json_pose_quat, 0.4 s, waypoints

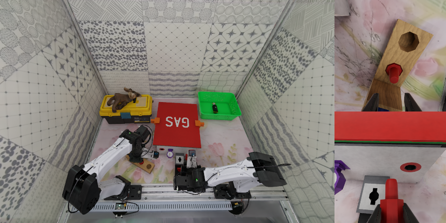R 137 -57 99, 80 4 -60, 1 -100 -5, 25. L 161 221 97, 2 -1 -100, -99 12 -2, 34. Camera -132 80 886, 63 -2 -77, -1 -100 2
{"right": {"position": [0.137, -0.057, 0.099], "rotation": [0.026, -0.895, 0.006, -0.445], "gripper": 0.025}, "left": {"position": [0.161, 0.221, 0.097], "rotation": [0.003, -0.663, 0.748, -0.013], "gripper": 0.034}}

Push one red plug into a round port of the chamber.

{"right": {"position": [0.143, -0.080, 0.084], "rotation": [-0.015, -0.905, 0.027, -0.424], "gripper": 0.000}, "left": {"position": [0.157, 0.223, 0.097], "rotation": [0.002, -0.665, 0.747, -0.006]}}
